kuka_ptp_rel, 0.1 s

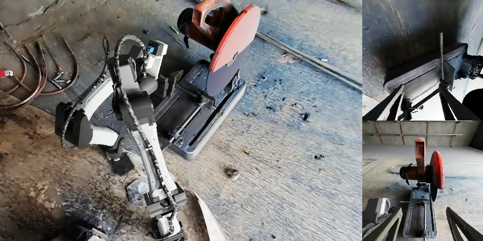R joints 77 96 131 -63 53 22, 214 116 489, 90 34 -28, 36 -93 2, 80. L joints 25 62 57 -61 6 -73, 230 298 175, 43 9 -90, 89 10 44, 65. Camera -89 -385 1169, 29 42 -86, 82 -57 0

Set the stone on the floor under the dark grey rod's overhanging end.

R: PTP_REL {A1 -0.57, A2 -2.93, A3 -2.45, A4 -1.07, A5 -1.15, A6 0.06}
R: GRIP(80.6)
L: PTP_REL {A1 -3.19, A2 0.31, A3 1.31, A4 -1.32, A5 -0.47, A6 -0.70}
L: GRIP(66.4)
